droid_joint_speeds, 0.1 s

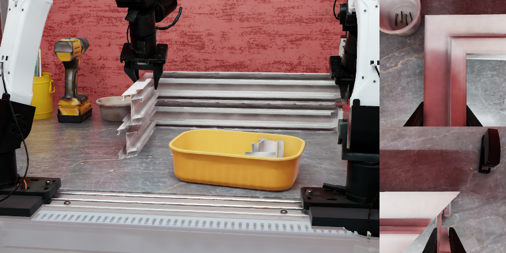R joints -7 109 77 -23 -6 -6, 484 -348 105, 59 2 -81, 3 -100 0, 10. L joints -28 110 91 -46 -14 -27, 420 122 131, 46 3 -89, 3 -100 -2, 37. Camera -870 -114 351, 96 10 -24, 10 -99 0

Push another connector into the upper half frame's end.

[0.00, -0.07, -0.09, 0.02, 0.01, -0.01, 1.00, 0.00, -0.01, -0.02, 0.02, 0.01, 0.00, 1.00]
